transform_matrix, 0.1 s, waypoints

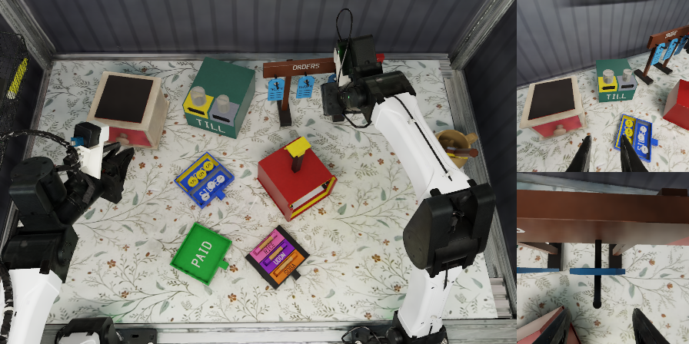R 505 -196 174, 52 2 -85, 11 -99 4, 54. L 336 247 254, 84 -40 -36, -42 -91 1, 24. Camera 1 2 928, 40 -1 -92, -1 -100 1
right matrix: 0.847 0.112 0.519 0.505 0.117 -0.993 0.023 -0.196 0.518 0.041 -0.854 0.174; gripper: 0.054
left matrix: 0.335 -0.419 0.844 0.336 -0.142 -0.908 -0.395 0.247 0.931 0.013 -0.364 0.254; gripper: 0.024

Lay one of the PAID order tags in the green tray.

right matrix: 0.830 0.099 0.549 0.512 0.090 -0.995 0.043 -0.191 0.551 0.014 -0.835 0.182; gripper: 0.053
left matrix: 0.336 -0.421 0.842 0.336 -0.146 -0.907 -0.395 0.248 0.930 0.010 -0.367 0.254
